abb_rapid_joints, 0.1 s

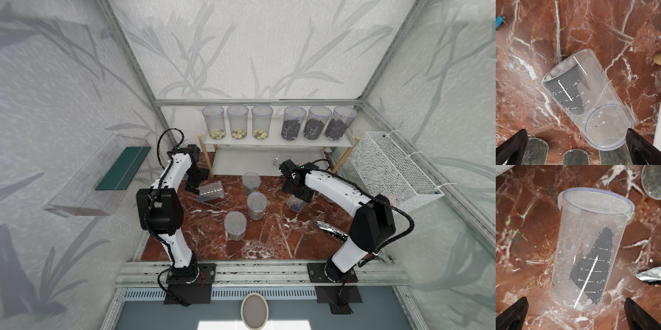R joints 28 101 81 -68 19 60, 317 -193 120, 18 -25 -95, -55 -83 12, 93. L joints 1 108 95 -75 3 -72, 363 301 133, 2 -5 -100, 96 -28 3, 93. Camera -53 61 802, 64 0 -77, -1 -100 0
T_ROB_R: MoveAbsJ [28.2,100.9,81.3,-68.1,18.9,60.2], vmax, fine, tool0;
T_ROB_R: g_MoveTo 92.5;
T_ROB_L: MoveAbsJ [1.0,108.4,95.3,-75.4,3.1,-72.5], vmax, fine, tool0;
T_ROB_L: g_MoveTo 92.9;

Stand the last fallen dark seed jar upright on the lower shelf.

T_ROB_R: MoveAbsJ [29.5,103.8,84.1,-69.4,25.9,54.5], vmax, fine, tool0;
T_ROB_R: g_MoveTo 93.6;
T_ROB_L: MoveAbsJ [-0.8,108.9,95.3,-77.3,-0.5,-57.9], vmax, fine, tool0;
T_ROB_L: g_MoveTo 93.6;
